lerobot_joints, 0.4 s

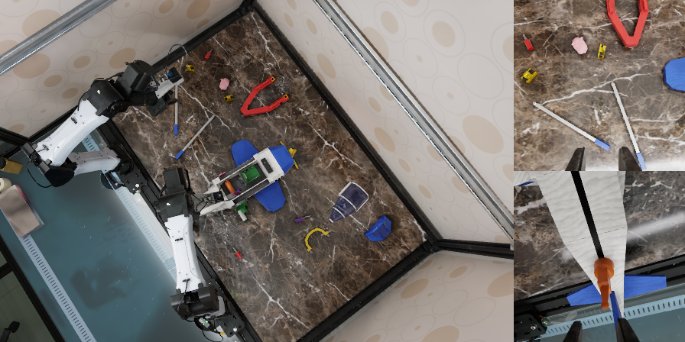R joints 69 106 99 -81 -2 88, 124 20 175, -4 4 -100, -35 -94 -2, 25. L joints 7 66 73 -64 7 10, 281 320 262, 54 -6 -84, -9 -100 1, 24. Camera 262 -157 1346, 9 12 -99, 81 -59 0
{"right_j1.pos": 69.0, "right_j2.pos": 105.7, "right_j3.pos": 98.6, "right_j4.pos": -80.6, "right_j5.pos": -2.0, "right_j6.pos": 87.6, "right_grip.pos": 27, "left_j1.pos": 7.0, "left_j2.pos": 66.4, "left_j3.pos": 72.9, "left_j4.pos": -64.0, "left_j5.pos": 6.9, "left_j6.pos": 9.8, "left_grip.pos": 26}

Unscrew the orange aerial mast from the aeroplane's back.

{"right_j1.pos": 69.5, "right_j2.pos": 105.3, "right_j3.pos": 96.6, "right_j4.pos": -79.7, "right_j5.pos": 1.3, "right_j6.pos": 90.2, "right_grip.pos": 28, "left_j1.pos": 6.9, "left_j2.pos": 66.4, "left_j3.pos": 73.4, "left_j4.pos": -65.1, "left_j5.pos": 6.1, "left_j6.pos": 9.8, "left_grip.pos": 25}
